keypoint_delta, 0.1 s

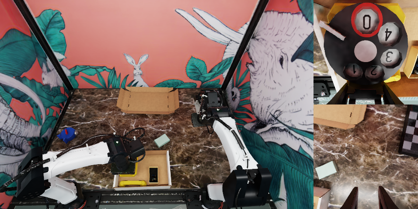R 208 677 458, -9 87 49, 98 -1 19, 29. L -141 783 238, 0 100 0, 100 0 1, 53. Camera 870, 0 77 64, 100 0 0

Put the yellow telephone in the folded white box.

R500500500504500501495500499 L500517500478500499523500500
